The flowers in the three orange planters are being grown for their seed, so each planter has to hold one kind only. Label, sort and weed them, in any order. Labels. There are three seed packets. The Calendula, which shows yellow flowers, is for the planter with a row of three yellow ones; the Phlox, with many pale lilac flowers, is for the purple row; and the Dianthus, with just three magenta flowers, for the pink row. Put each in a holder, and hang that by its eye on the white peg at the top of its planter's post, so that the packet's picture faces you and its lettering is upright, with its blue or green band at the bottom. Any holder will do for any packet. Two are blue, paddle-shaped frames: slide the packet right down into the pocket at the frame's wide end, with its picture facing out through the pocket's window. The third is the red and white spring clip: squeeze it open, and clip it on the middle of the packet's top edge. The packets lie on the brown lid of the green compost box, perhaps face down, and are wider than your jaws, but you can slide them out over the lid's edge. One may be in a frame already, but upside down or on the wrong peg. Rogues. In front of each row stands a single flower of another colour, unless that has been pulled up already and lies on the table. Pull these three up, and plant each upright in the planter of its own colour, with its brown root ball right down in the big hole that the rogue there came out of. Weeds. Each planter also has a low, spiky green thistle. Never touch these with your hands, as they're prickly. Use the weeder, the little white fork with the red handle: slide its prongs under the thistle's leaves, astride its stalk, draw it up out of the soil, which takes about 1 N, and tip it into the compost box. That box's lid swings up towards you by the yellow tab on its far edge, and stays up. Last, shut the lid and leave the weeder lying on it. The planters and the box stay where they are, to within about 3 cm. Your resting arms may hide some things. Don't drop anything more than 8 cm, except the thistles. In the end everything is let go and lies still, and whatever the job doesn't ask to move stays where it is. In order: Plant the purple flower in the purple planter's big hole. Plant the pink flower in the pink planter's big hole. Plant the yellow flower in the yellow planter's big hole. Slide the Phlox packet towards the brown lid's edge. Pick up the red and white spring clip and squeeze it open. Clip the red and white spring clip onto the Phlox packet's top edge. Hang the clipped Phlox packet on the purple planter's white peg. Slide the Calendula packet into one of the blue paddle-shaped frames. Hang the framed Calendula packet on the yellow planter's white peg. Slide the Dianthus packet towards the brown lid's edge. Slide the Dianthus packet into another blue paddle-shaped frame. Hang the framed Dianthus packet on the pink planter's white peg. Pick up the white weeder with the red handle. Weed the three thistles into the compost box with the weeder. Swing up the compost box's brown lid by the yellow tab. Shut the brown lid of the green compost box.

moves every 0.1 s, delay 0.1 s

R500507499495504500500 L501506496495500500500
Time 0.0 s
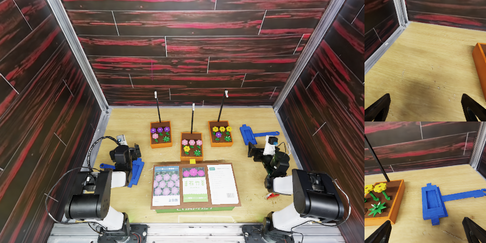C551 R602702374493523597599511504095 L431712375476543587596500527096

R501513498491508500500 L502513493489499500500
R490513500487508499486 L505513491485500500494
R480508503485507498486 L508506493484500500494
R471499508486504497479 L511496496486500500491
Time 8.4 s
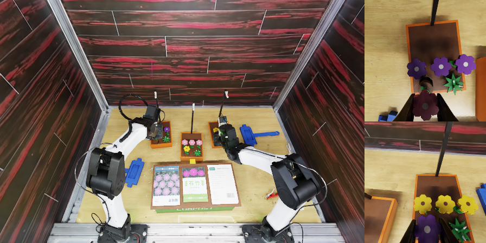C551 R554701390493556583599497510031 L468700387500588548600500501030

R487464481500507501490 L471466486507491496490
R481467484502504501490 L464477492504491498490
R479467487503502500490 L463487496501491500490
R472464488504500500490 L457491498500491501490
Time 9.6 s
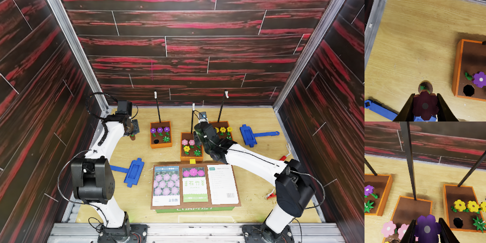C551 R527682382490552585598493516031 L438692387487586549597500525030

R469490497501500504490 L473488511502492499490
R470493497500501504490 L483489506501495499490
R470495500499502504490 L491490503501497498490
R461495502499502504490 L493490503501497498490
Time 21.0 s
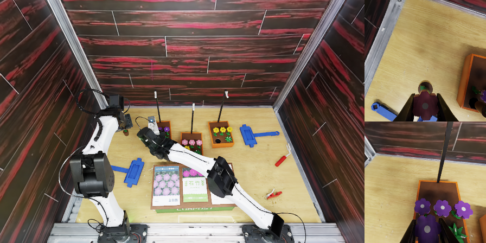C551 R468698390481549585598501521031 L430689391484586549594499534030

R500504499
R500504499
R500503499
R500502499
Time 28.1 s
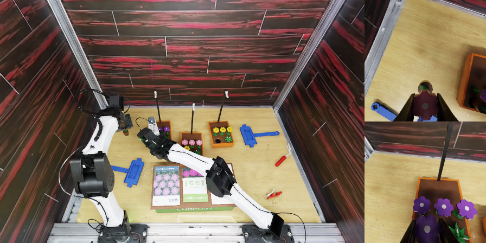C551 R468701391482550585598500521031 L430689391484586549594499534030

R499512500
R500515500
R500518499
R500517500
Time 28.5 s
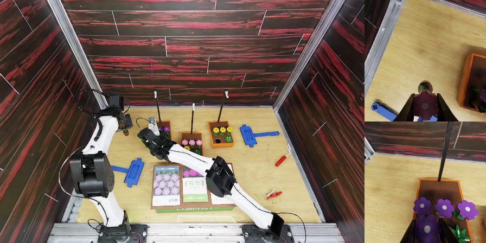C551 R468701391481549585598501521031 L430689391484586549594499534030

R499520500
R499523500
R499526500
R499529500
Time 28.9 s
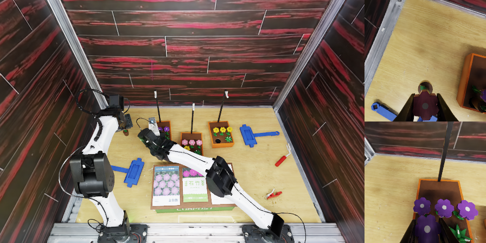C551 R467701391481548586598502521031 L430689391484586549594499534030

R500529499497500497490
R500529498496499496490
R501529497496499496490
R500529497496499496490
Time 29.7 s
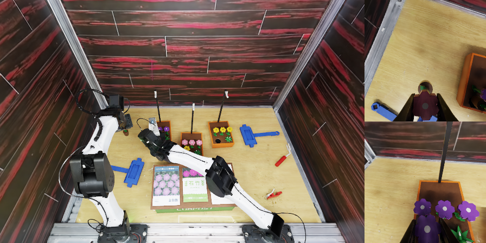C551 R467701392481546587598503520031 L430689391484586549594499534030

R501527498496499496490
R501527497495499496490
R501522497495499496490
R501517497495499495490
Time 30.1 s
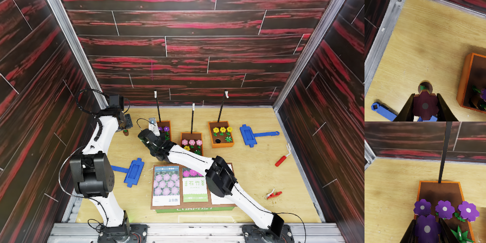C551 R467701392481546587598503520031 L430689391484586549594499534030

R501512497495499495490
R501507497496499496490
R502503497496499496490
R502498496496499497490
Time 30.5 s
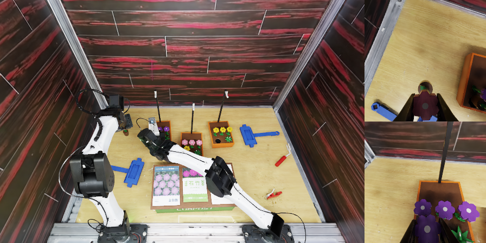C551 R467701392481547587598502520031 L430689391484586549594499534030

R502494497496499497490
R501489497497499498490
R501489499
R501489500
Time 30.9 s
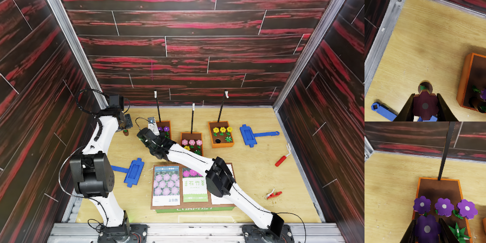C551 R467702391482551584598499521031 L430689391484586549594499534030

R501489501
R500489501
R500489501
R500489501
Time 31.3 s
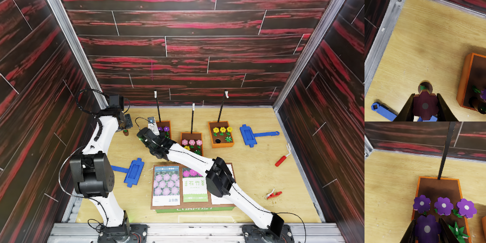C551 R468702391482552584598499521031 L430689391484586549594499534030

R499489502502501502490
R499490502502501503490
R499492501502501502490
R499495501
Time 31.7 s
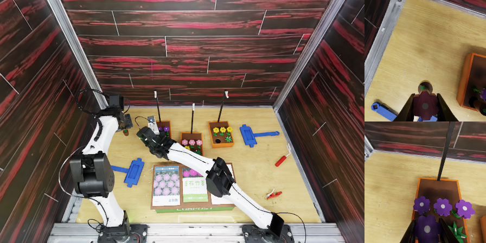C551 R468700391482551584598499521031 L430689391484586549594499534030

R499495501
R500495501
hold
hold
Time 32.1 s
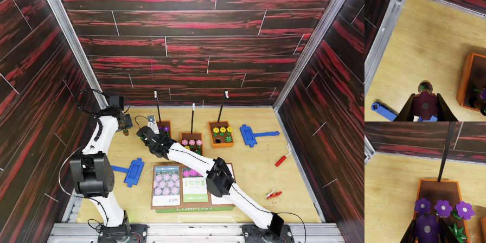C551 R467699391482551584598500521031 L430689391484586549594499534030

hold
hold
hold
hold
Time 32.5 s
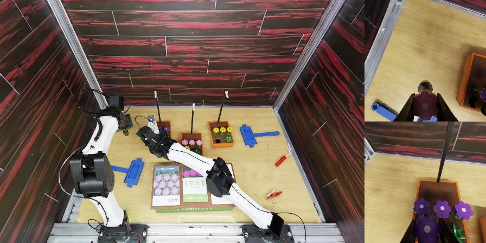C551 R468699391483550585598500520031 L430689391484586549594499534030

hold
hold
R498499499
R496500498
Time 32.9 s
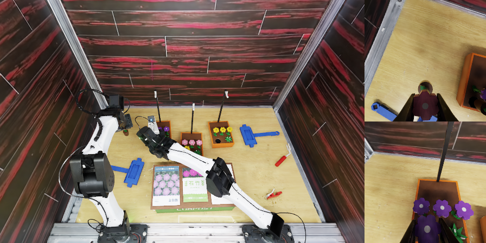C551 R468699391483550585598499520031 L430689391484586549594499534030

R496500498
R497500499
hold
R499503500
R499503500
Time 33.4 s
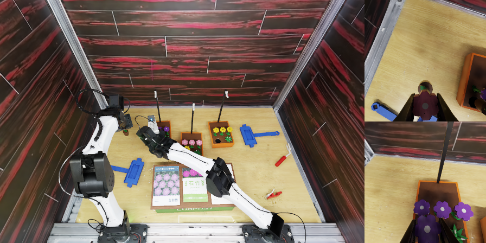C551 R468699391483549585598500520031 L430689391484586549594499534030

R499504500
R501504499
R501504499
R501502499
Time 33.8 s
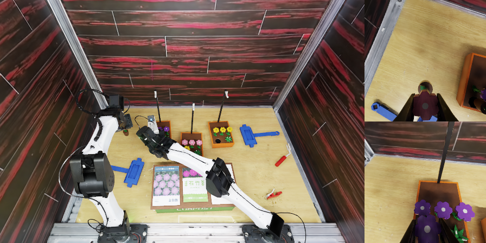C551 R467699392483550585598500520031 L430689391484586549594499534030

R501502499
hold
R500504500
R500507500
R500510500
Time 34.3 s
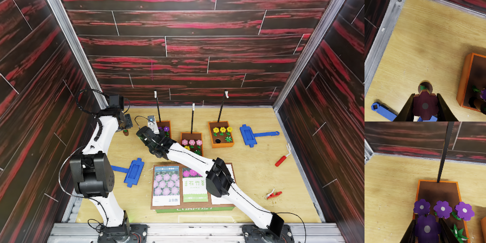C551 R467700391483550585598500520031 L430689391484586549594499534030

R499507500
R499504500
R499507499
R499510499
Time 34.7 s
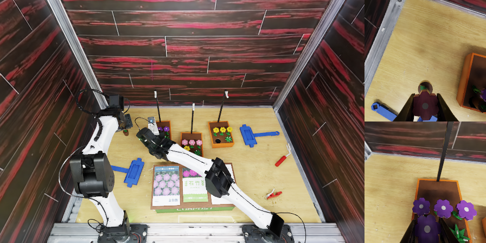C551 R467701392484548586598499518031 L430689391484586549594499534030

R498510498
R500500500500500500490
hold
hold
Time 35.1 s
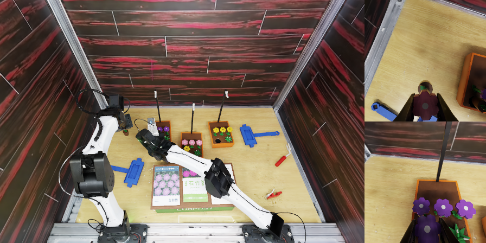C551 R467701391485547587598499517031 L430689391484586549594499534030

hold
R498495498498498500490
R497491497496496501490
R497491498496496501490
R497495498497497501490
hold
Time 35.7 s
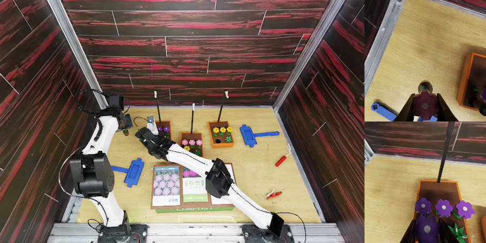C551 R467698390483549586598500520031 L430689391484586549594499534030

R499505501
R499505501
R499503501
hold
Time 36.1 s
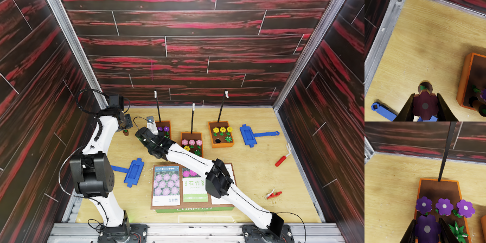C551 R467699390483550585598499520031 L430689391484586549594499534030

R500498502
R500498501
R500497501
R499497500
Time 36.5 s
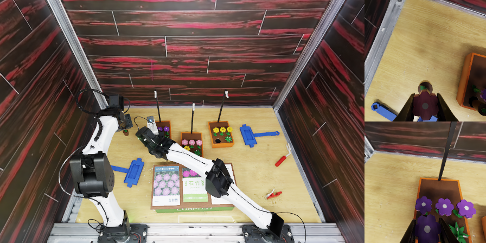C551 R467700391483551584598499521031 L430689391484586549594499534030

R499496500
R499496500
R499496500
R500495500
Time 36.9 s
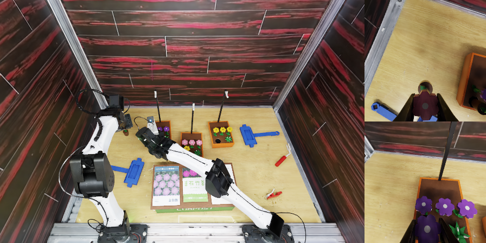C551 R467700391482551584598500521031 L430689391484586549594499534030

R500495500
R500495500
R500496500
R500496500
R500496500
R500496500
R500496500
R500496500
R500496500
R500496500
R503495500
R505493500501501501490
R505494500
R503491501
R502490502
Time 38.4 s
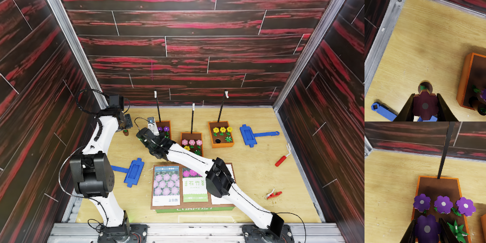C551 R467701390483552584598499521031 L430689391484586549594499534030

R502492502
R502493501
R502493501
R502494501
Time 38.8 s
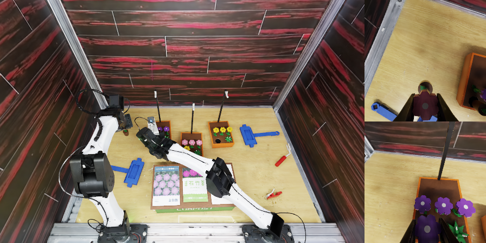C551 R467700390482551584598500521031 L430689391484586549594499534030

R502495501
R502498501
hold
hold
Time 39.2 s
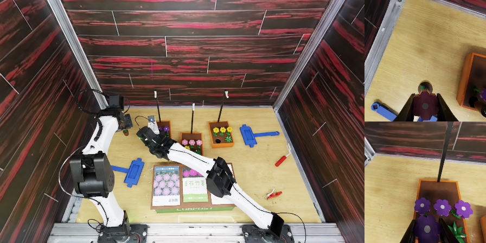C551 R468698391482550585598501520031 L430689391484586549594499534030

hold
R500504500
R500507500
R500510500
R500508500
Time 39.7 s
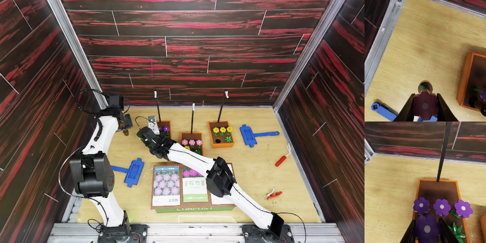C551 R468700391483550585598500520031 L430689391484586549594499534030

R499505500
R499505500
R499508500
R499508500
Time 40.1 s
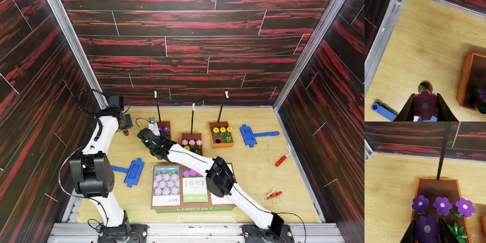C551 R468701391483549585598501519031 L430689391484586549594499534030

R499511499
R499514499
R500517499
R500517498498499497490
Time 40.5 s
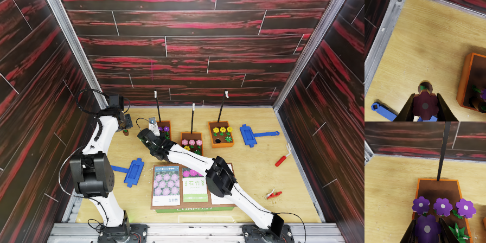C551 R468701391482548586598502519031 L430689391484586549594499534030

R500520498498499497490
R500523498497499496490
R501526498497499496490
R501525498497499496490
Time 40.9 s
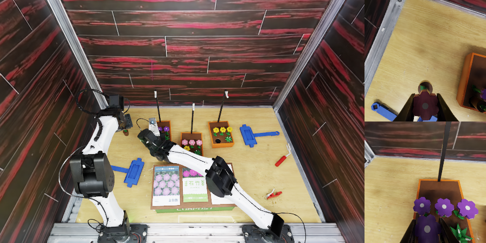C551 R467702391482547586598503519031 L430689391484586549594499534030

R501525498497499495490
R501525498497499495490
R501525498497499495490
R501525498497499495490
R501525498496499495490
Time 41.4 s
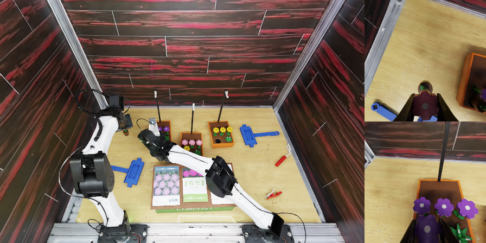C551 R467702391482546587598504519031 L430689391484586549594499534030

R501525498496499495490
R501524498496499495490
R501523498496499496490
R501523498496499496490
R501523498497499496490
R500500500500500500490
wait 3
R500498499499500499490
R501494499498499498490
R501485499499499498490
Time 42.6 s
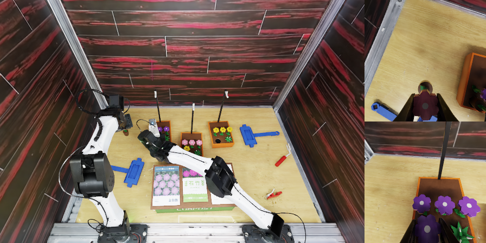C551 R467705391482549585598502520031 L430689391484586549594499534030

R502477500499499497490
R502477500
R502480500
R502484499
